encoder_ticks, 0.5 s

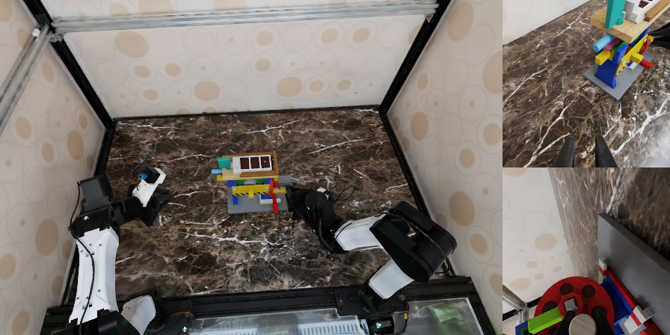R joints 36 93 21 48 12 108, 336 -107 77, 85 36 -39, -44 8 -89, 15. L joints 16 62 47 -40 50 48, 278 253 201, 57 -63 -53, -74 -67 0, 19. Camera -113 46 927, 54 -4 -84, -7 -100 0
2455,3103,2292,2597,2179,3280,15,2230,2754,2586,1589,2617,2591,19

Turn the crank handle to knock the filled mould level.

2475,3063,2309,2590,2154,3280,13,2230,2754,2586,1589,2617,2591,19
